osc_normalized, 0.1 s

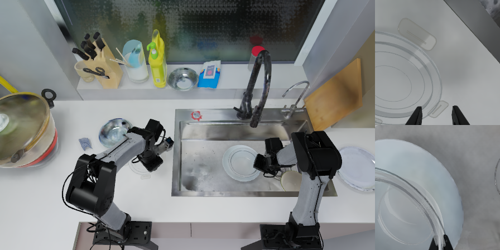R 325 -269 98, 28 12 -95, -34 -91 -22, 6. L 253 221 260, 0 -1 -100, -73 -69 1, 34. Camera -104 49 1167, 52 3 -85, 3 -100 -2

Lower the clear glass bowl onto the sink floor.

[0.004, -0.004, 0.003, 0.000, 0.000, 0.000, 1.00, 0.000, 0.000, 0.000, 0.000, 0.000, 0.000, 0.28]
